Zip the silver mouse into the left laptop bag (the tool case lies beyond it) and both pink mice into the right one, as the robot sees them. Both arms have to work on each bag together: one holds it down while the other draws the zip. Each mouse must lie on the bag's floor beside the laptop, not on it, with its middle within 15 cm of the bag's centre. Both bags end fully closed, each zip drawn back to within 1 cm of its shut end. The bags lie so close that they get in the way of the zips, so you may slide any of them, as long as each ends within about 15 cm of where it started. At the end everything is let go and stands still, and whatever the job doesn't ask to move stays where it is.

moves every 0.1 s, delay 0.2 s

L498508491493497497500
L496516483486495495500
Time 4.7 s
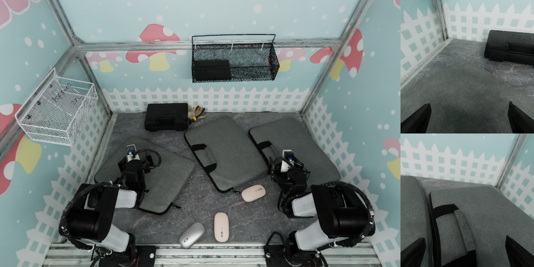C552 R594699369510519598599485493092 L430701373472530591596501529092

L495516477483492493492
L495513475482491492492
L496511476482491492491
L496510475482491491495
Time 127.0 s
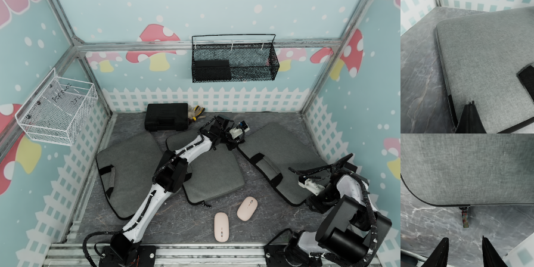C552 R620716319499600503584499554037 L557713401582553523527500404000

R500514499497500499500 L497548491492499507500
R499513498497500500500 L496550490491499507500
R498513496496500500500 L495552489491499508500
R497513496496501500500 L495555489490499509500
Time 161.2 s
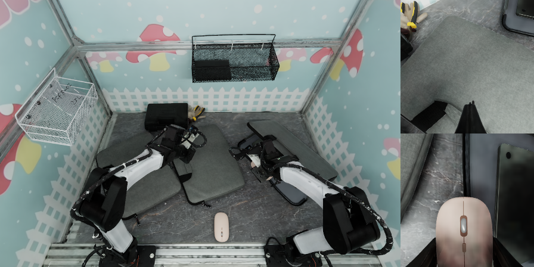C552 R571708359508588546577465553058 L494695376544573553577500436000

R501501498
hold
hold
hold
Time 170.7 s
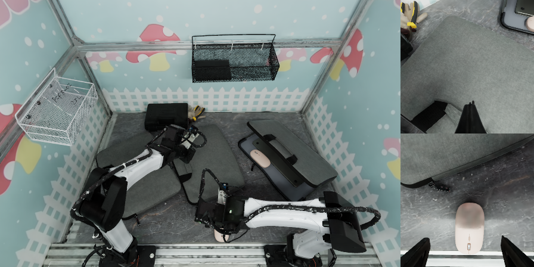C552 R522704306496594534600505500081 L494695376544573553577500436000

R504505491499503494500
R506505493500502494500
R508505496500502494500
R510505498500501493500
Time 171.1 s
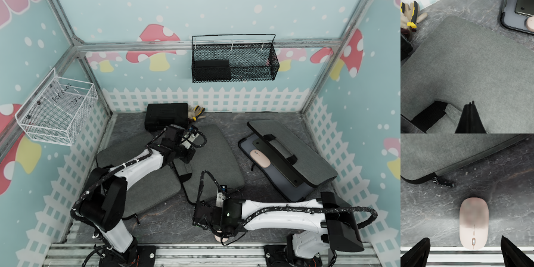C552 R520704304495594533600506498081 L494695376544573553577500436000

R510505499500501493500
R510505499500501493500
R510505499500501493500
R509504499500500494500
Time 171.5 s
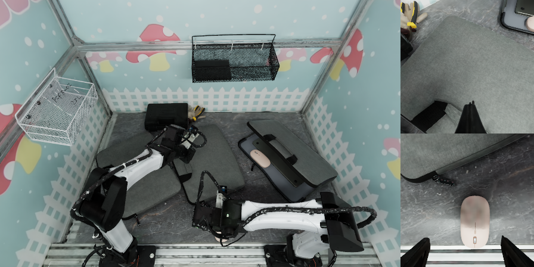C552 R520704303496594533600506497081 L494695376544573553577500436000

R506502500501500496500
R504500501
R502500501
R501500502
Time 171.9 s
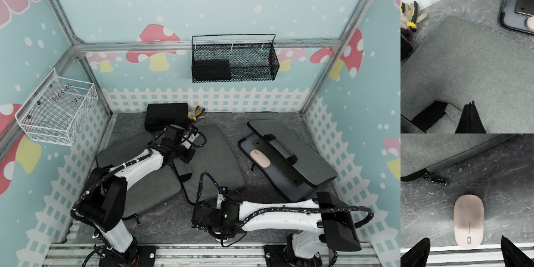C552 R522705302500595532600501496081 L494695376544573553577500436000

hold
hold
hold
hold
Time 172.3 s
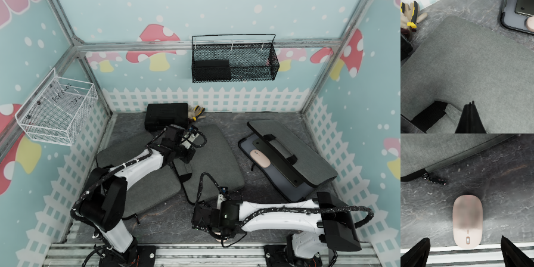C552 R522705303501594533600500496081 L494695376544573553577500436000

hold
hold
R500515499500499501500
R500530498500499502500
R501540497500499503500
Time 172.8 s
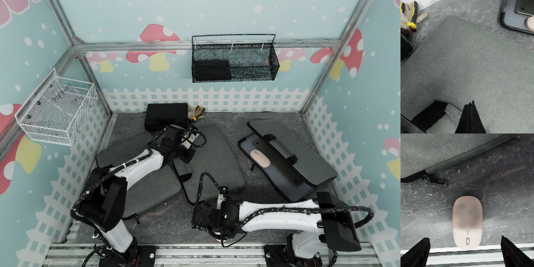C552 R522705303501594534600500496081 L494695376544573553577500436000

R499538497
R494532499500499504500
R493527500500499503500
R497527500499500501500
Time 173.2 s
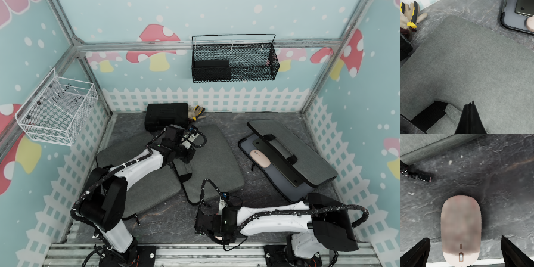C552 R525716302502594534600499497082 L494695376544573553577500436000

R499519500499500500495
R500511499499500501495
R499504499499500501490
R501503499499500501490
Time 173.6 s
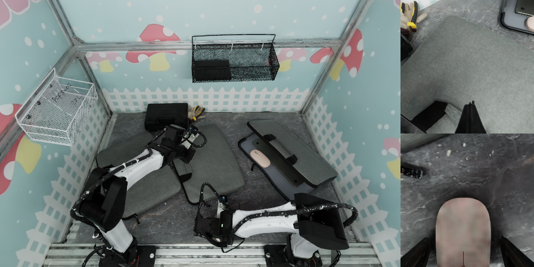C552 R524723302502594534600499497079 L494695376544573553577500436000

R502503499499500500490
R502503499499500500493
R503503499
R502502499
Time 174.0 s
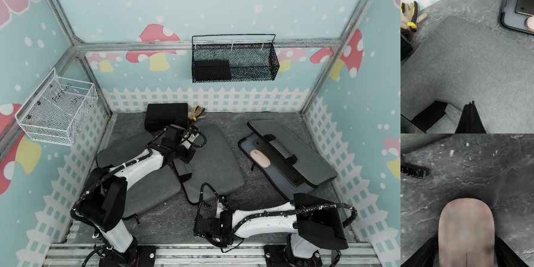C552 R523723302501594534600500497065 L494695376544573553577500436000

R502502499
R502502499
R502502499
R502501499499500500495
R502502499499500500495
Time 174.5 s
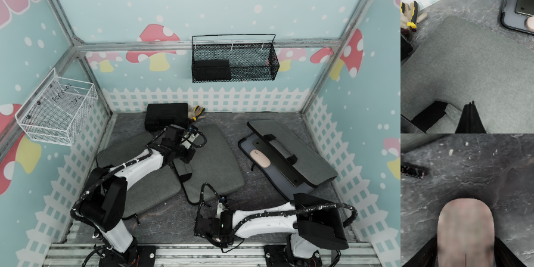C552 R523724302500594534600501497063 L494695376544573553577500436000

R502501498499499499490
R501501498499499499490
R501501498499499499490
R502501499499500499495
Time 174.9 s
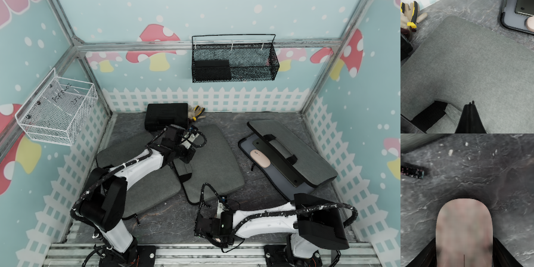C552 R523724302500594534600501497058 L494696376544573553577500436000

R501501499499500499495
R501499499499500500495
R502497498499499501505
R505480498499499499500
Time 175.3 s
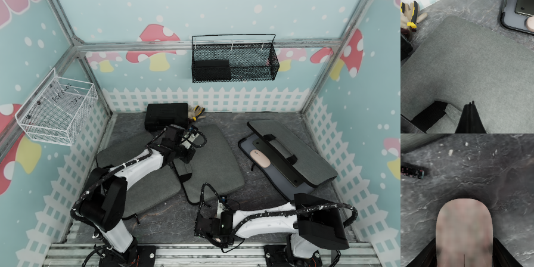C552 R523724302500594534600501497058 L494696376544573553577500436000

R508462497499500497500
R502446499500500498500
R493435502501500502500
R494452502
R502472501
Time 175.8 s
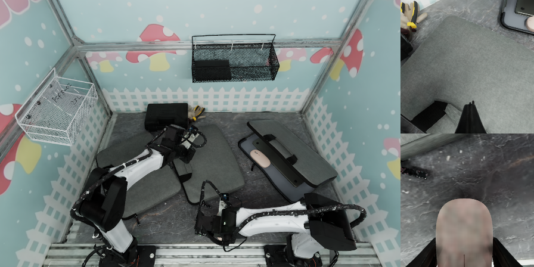C552 R524715302501594533600499497058 L494696376544573553577500436000

R507488500
R504491501
R500491501
R498491502
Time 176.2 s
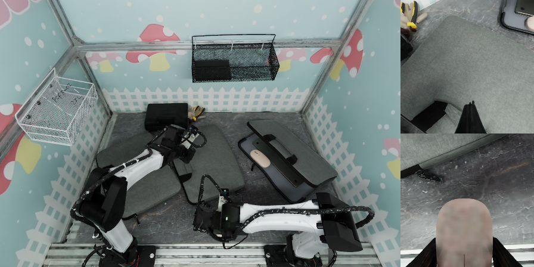C552 R524707302502594533600499497058 L494696376544573553577500436000

R496491502
R495492502
R496494502
R498497502
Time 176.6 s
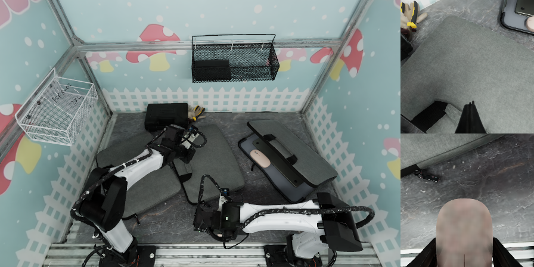C552 R524706302502594533600499497058 L494696376544573553577500436000

hold
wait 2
R513500509501495498500
R526501516502490495500
R536503521502487493500
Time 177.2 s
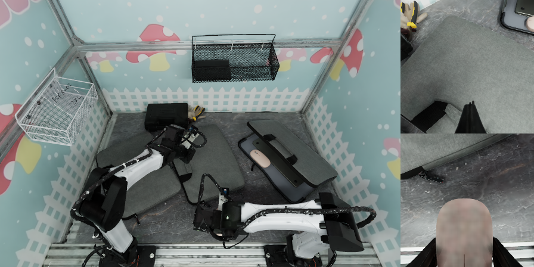C552 R524705302501594533600500498058 L494696376544573553577500436000

R541507523502484490500
R539509523502481490500
R537509521502480490500
R536508522502479490500
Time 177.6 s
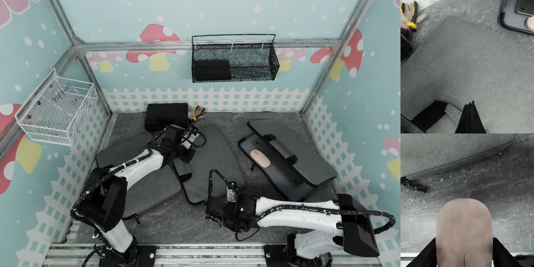C552 R534704308502594535600496507058 L494696376544573553577500436000

R535507522502479490500
R534508523502479490500
R535508522502479490500
R534509523502479490500
